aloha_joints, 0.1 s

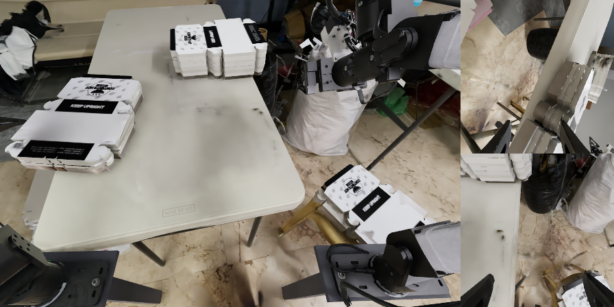R joints 10 82 56 -21 0 0, 391 -241 155, 68 12 -72, 18 -98 0, 91. L joints 47 138 106 -56 53 -4, 414 556 43, 60 -52 -61, 47 -39 79, 50. Camera -44 -9 460, 59 -3 -81, -3 -100 2
[0.816, 2.403, 1.845, -0.970, 0.927, -0.075, 0.54, 0.168, 1.428, 0.986, -0.373, -0.001, -0.008, 0.99]

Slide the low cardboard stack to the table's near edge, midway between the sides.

[0.682, 2.642, 2.275, -1.253, 0.808, 0.068, 0.39, 0.168, 1.428, 0.986, -0.373, -0.001, -0.008, 1.00]
